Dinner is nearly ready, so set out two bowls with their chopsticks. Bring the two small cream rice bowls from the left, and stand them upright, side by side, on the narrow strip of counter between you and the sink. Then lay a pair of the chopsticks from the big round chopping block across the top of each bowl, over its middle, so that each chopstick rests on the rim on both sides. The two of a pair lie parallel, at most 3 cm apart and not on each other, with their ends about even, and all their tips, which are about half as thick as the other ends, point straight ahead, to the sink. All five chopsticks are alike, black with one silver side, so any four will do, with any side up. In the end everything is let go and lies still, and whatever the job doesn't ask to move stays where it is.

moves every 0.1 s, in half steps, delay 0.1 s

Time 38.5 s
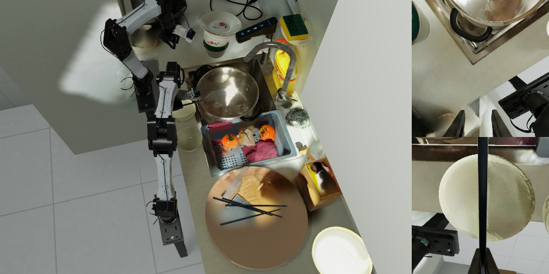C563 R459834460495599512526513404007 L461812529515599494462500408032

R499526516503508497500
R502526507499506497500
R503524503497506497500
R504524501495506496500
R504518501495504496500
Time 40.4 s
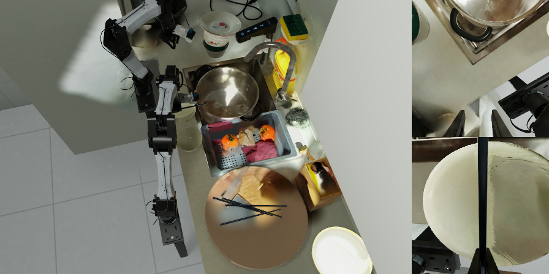C563 R458843462496599511522511403007 L461812529515599494462500408032

R499496502
R499496502
R497496501
R497496501
R497496501
R499496502
R497496501
R497496501
R497496501
R497496501
R499496502
R499496502
R499496502
R497496501
R497496501500500500518
R499496502500500500518
R497496501500500500511
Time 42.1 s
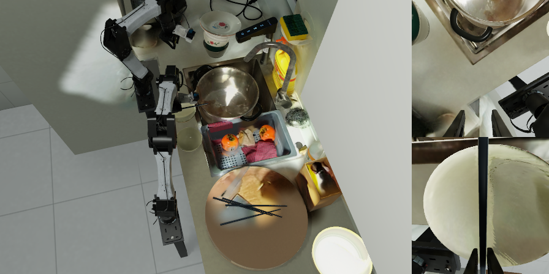C563 R458842462497599511521511403018 L461812529515599494462500408032

hold
hold
hold
R499498497
R498494499500498500500
R499486502503498499500
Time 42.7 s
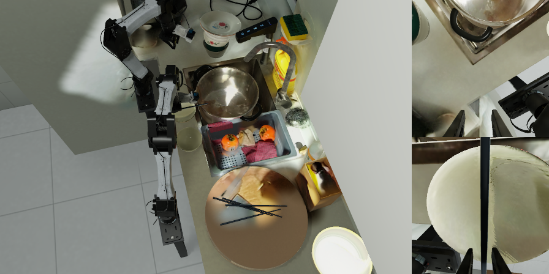C563 R458842463497599511521511403024 L461812529515599494462500408032

R499482502504500499500
R500472500506500500500
R499464497506500500500
R504444493506500500500
R508424488
R531406477509498499500
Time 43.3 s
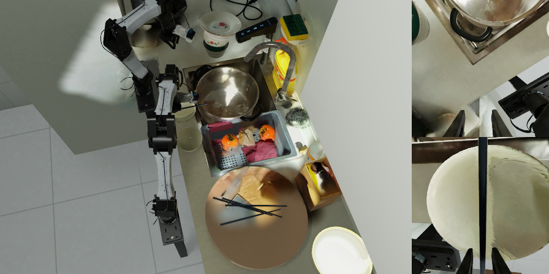C563 R458840462497599510521511403024 L461812529515599494462500408032

R552396463509498499500
R588404437508498496500
R617416421506498494500
R632444401501496492500
R635466391497492491500
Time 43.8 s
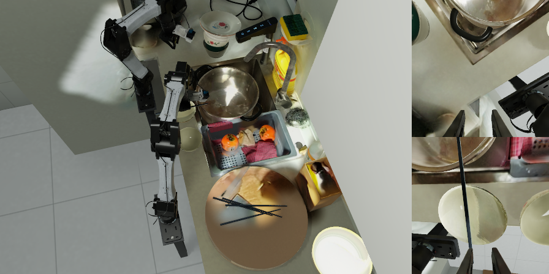C563 R472827454499599513519513403024 L461812529515599494462500408032

R631482385494490487500
R629486385496488488500
R623482378496486486500
R621480378499486485500
R614480373499486483500
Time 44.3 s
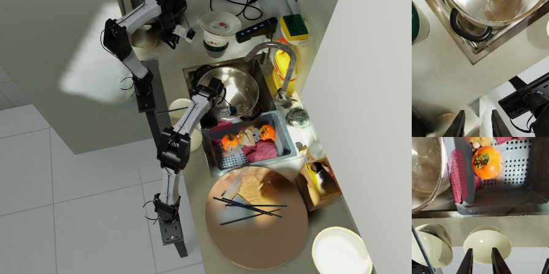C563 R499826431503600506517506402024 L461812529515599494462500408032

R606482371499484483500
R596484363499484483500
R589484359499484483500
R576486353499484483500
R569486350497484482500
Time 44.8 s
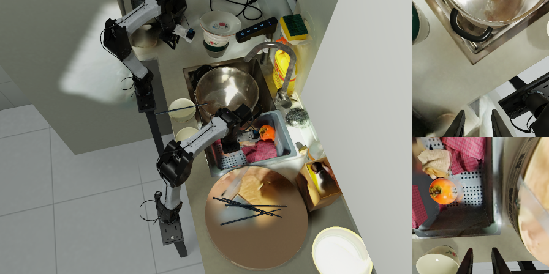C563 R520825402509600502517501401024 L461812529515599494462500408032

R556490346497484482500
R550490344497484482500
R540492342497484482500
R535494345496482482500
R525496361497482484500
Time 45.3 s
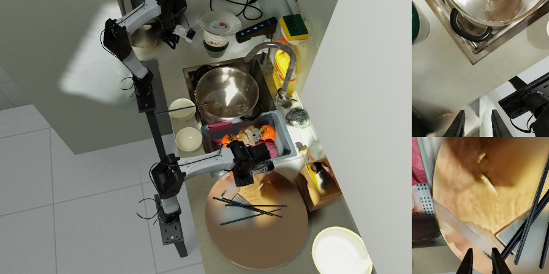C563 R531825368515599499515496401024 L461812529515599494462500408032

R519496373498480487500
R514496399500480487500
R511496417501482490500
R506494445503482491500
R504494461503484491500
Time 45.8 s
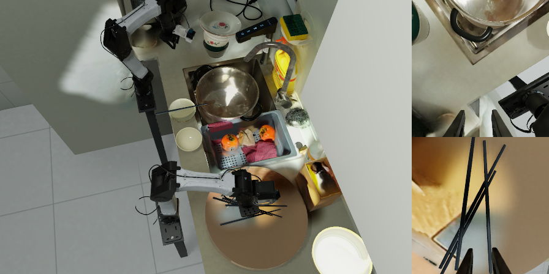C563 R534826342517598495517492402024 L461812529515599494462500408032

R503494484505486491500
R503494499505490491500
R502494507504492493500
R502494507504494493500
R502494507504494493500
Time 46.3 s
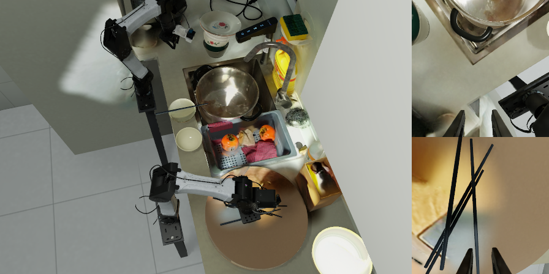C563 R534826338518598495521492403024 L461812529515599494462500408032

R502494507504494493500
R502494507506496494500
R502494507506496494500
R502494507506496494500
R500494506504496493500
R502494507504496493500
R500494506504496493500
R500494506504496493500
R500494506504496493500
R502494507504496493500
R500494506504496493500
R501494504504496493500
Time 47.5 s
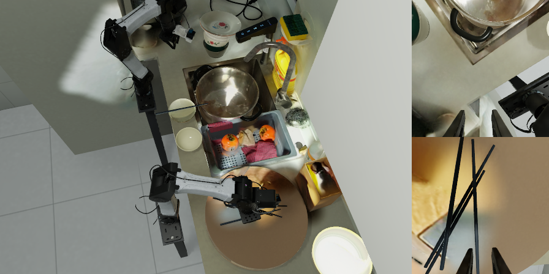C563 R534826338518598496522492403024 L461812529515599494462500408032

R501494504504498493500
R501494504504498493500
R501494504504498495500
R499494504504498495500
R499494504504498495500
R499494504504498495500
R499494504504498495500
R499494504504498495500
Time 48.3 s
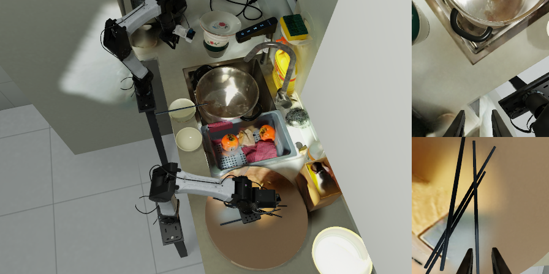C563 R534826338519598496522492403024 L461812529515599494462500408032

R499494502504498495500
R501496503
hold
hold
hold
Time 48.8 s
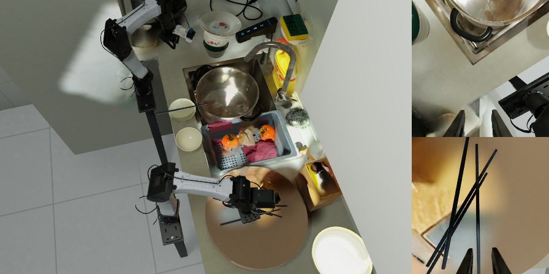C563 R534825339521598498523493403024 L461812529515599494462500408032

hold
R500512500501500504500
R500522500501500509500
R499542502501500515500
R499560504501500522500
R499570504502500526500
R497568503502500526500
R496556501501500522500
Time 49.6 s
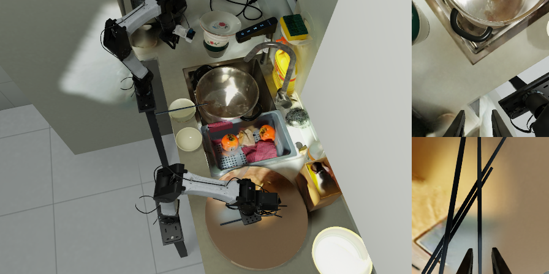C563 R534832339512599499524496403024 L461812529515599494462500408032

R495546503502500520500
R495534503501500515500
R495526503500500513500
R495518503501500509500
R497514503500500506500
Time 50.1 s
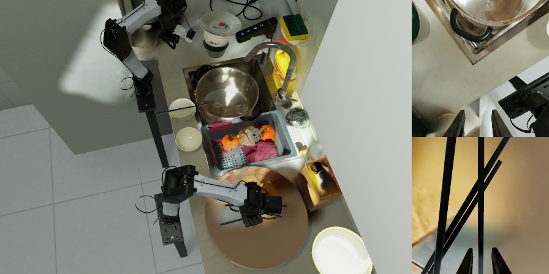C563 R534838339506600500524499403024 L461812529515599494462500408032

R497512503500500506500
R497512503500500506500
R495512503499500508500
R495512503499500508500
R496514501499500508500
R496512501500502506500
R496512501500502506500
R495512503500500506500
R495512503499500508500
R495512503499500508500
R495512503499500508500
R496512501499502508500
R496512501499502508500
R496510501500502506500
R496506499
R496504499
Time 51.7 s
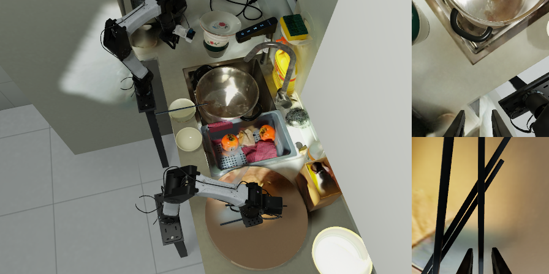C563 R534839339504600500524499403024 L462812529515599494462500408032

R496504501
R497504501
R497506501
R496504501
R496504501
R496504501
R497504501
R497504501
R497504501
R496504501501500504495
R496504501501500504495
R498504499499502504494
R498502499499502502494
R498502499499500502494
R498502499499502502494
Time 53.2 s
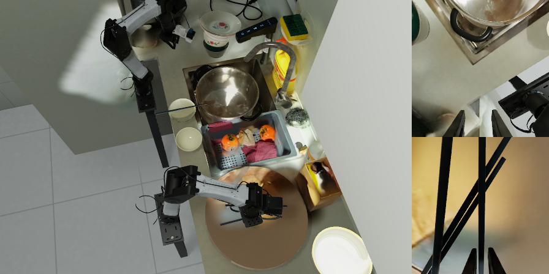C563 R534839339503600500524499403014 L462812529515599494462500408032

R498502499499500502495
R498502499499500502495
R498502499499502502495
R498502499499502502495
R498502499499500502495
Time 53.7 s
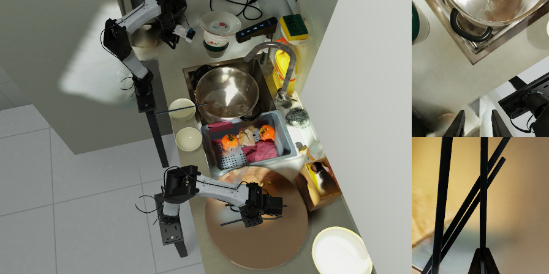C563 R534839339503600500524499403006 L462812529515599494462500408032

R498502499499502502495
R500496500500502500507
R500492500
R498480499499500496500
R498468499499500491500
R493448508498500493500
R489428515
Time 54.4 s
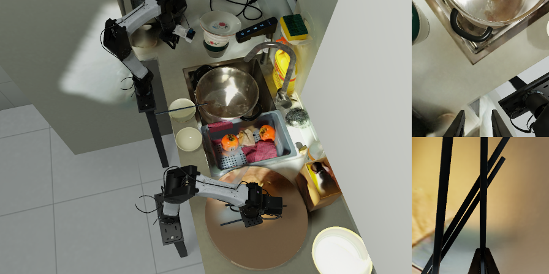C563 R534838339504600500524499403006 L462812529515599494462500408032

R485418546
R482418574
R469430612501504498500
R462442633502506501500
R457458648504510501500
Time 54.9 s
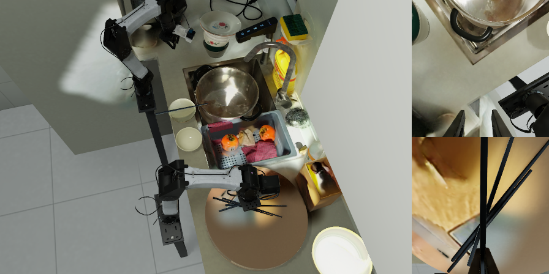C563 R531827354506600501528499404006 L462812529515599494462500408032

R459466655506514500500
R456476656508518501500
R456482656508518503500
R451492654507520504500
R446498655506518506500
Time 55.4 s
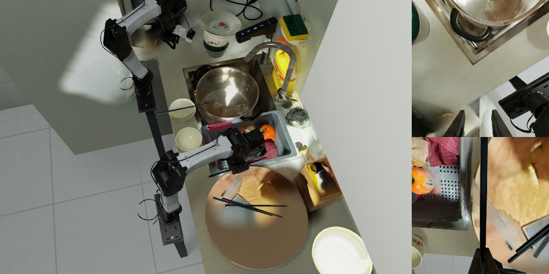C563 R522822387506600505531503405006 L462812529515599494462500408032

R435498651507518504500
R429494649507518504500
R419494644507518504500
R412494639507518504500
R400496629507518504500
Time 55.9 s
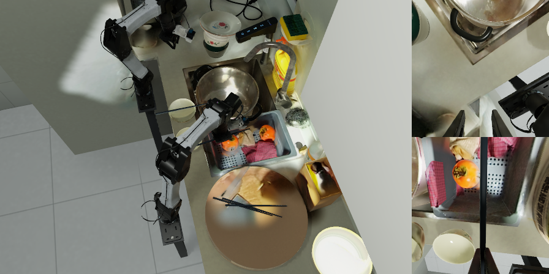C563 R506823420502600509530508405006 L462812529515599494462500408032

R391496624507518504500
R385500618507516504500
R383504617509516505500
R392518609508516503500
R400530606508516503500
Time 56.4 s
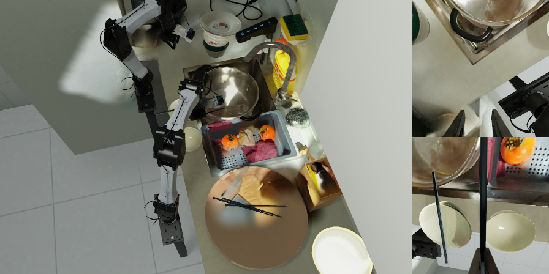C563 R482823445499599513529513405006 L462812529515599494462500408032

R424546589508514501500
R446556575507514498500
R472556547505512497500
R490552530505510497500
R503544516501508496500
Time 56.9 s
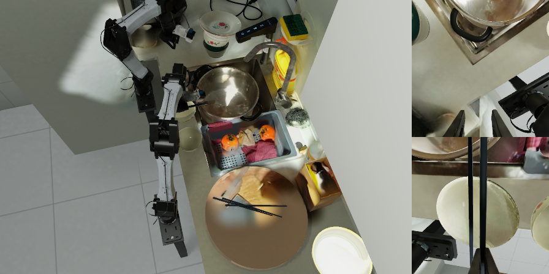C563 R465832458497599514526514404006 L462812529515599494462500408032

R507542504495506496500
R507534504495504496500
R508532503495504496500
R508526501495502496500
R508522501495502496500
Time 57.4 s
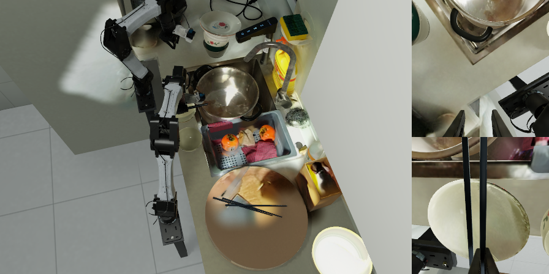C563 R465838459497599513523513404006 L462812529515599494462500408032

R507522498495502496500
R506518500497502497500
R506512500
R506512500
R506512500
R506512500
R506512500
R507512498
R507512498
R505512497
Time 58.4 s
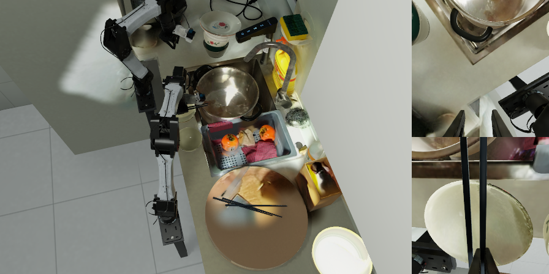C563 R465840459497599512523513404006 L462812529515599494462500408032

R505510497
R507510498
R507510498
R506510500
R506508500
R506510500
R506510500
R506508500
R506508500
R506508500
R506508500
R506508500
R506508500
R504504499
hold
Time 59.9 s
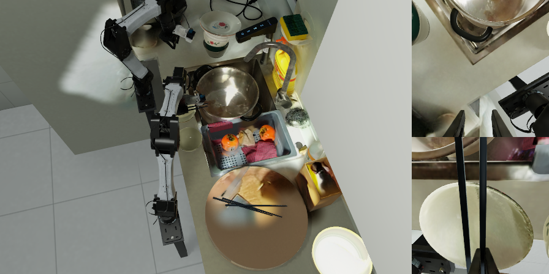C563 R465841459497599511523511403006 L462812529515599494462500408032

hold
hold
R503500499499500497514
R503500499499500497507
hold
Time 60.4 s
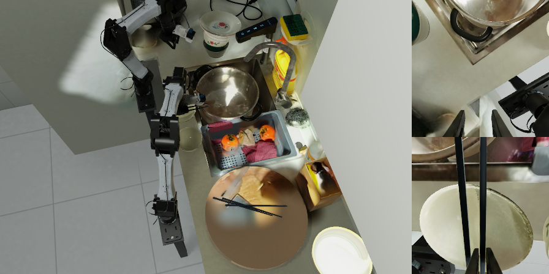C563 R466841459498599511523511403014 L462812529515599494462500408032

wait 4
R498496499
R500492500502500501500
R499484502504500501500
R499476502506500500500
R497466501508500501500
R498456499511500499500
R504438493508500501500
R511418487508500501500
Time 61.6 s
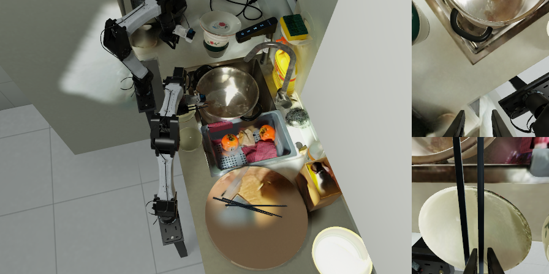C563 R466841459499599511523511403014 L462812529515599494462500408032

R533404469508500501500
R559394456511502499500
R590402431509502499500
R607416411507502498500
R618442392501500496500
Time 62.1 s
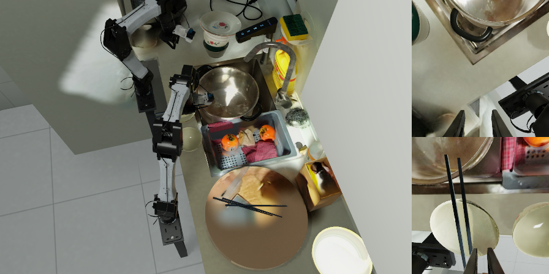C563 R477829452501599513518513402014 L462812529515599494462500408032

R619460384499500497500
R619470384497498497500
R620474386499496496500
R616476385499494496500
R612476379500494494500
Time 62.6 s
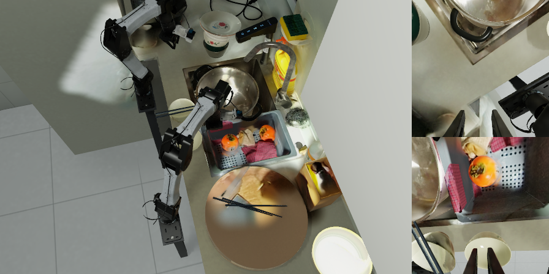C563 R505826430503600509509508401014 L462812529515599494462500408032

R607476375500494494500
R602478372498494493500
R597478368498494493500
R592482362496494492500
R585482358496494492500
